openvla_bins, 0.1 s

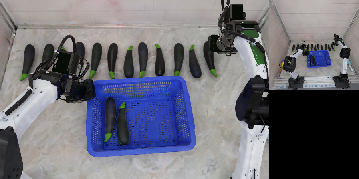R 336 -164 956, 5 7 100, -100 -3 5, 60. L -157 20 862, 35 18 92, -93 22 31, 13. Camera 883, 0 -43 -90

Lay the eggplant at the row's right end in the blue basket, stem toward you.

128 128 127 129 128 128 166 128 128 128 128 128 128 19
